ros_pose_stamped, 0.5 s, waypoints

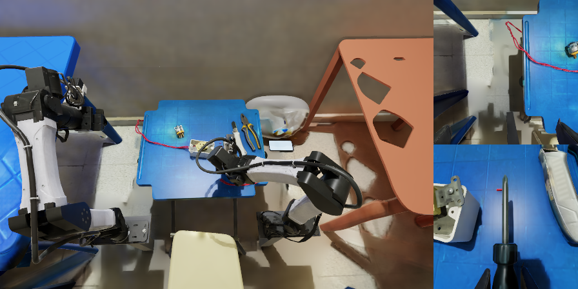R 252 -84 48, 63 8 -77, 2 -100 -9, 25. L 275 351 299, 46 -1 -89, -1 -100 0, 92. Camera -159 -20 910, 49 -3 -87, -4 -100 1
right_pose: {position: {x: 0.2519, y: -0.0840, z: 0.0477}, orientation: {x: -0.942, y: 0.005, z: -0.333, w: 0.046}}
right_gripper: {position: 0.0246}
left_pose: {position: {x: 0.2750, y: 0.3507, z: 0.2989}, orientation: {x: 0.972, y: -0.006, z: 0.236, w: 0.002}}
left_gripper: {position: 0.0918}

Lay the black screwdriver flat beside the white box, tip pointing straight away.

right_pose: {position: {x: 0.2499, y: -0.0922, z: 0.0222}, orientation: {x: -0.946, y: 0.001, z: -0.323, w: 0.001}}
right_gripper: {position: 0.0095}
left_pose: {position: {x: 0.2751, y: 0.3507, z: 0.2991}, orientation: {x: 0.972, y: -0.006, z: 0.237, w: 0.002}}
